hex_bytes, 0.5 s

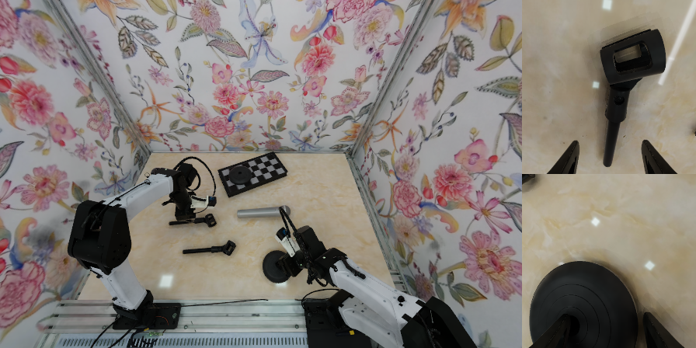R 89 770 228, -47 84 25, 73 21 65, 61. L -286 731 392, 0 100 1, 17 1 -99, 58. Camera 796, 0 77 64, 100 0 0

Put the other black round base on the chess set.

7FB7FB8038078438077437FC7FC7F880F7F8800610
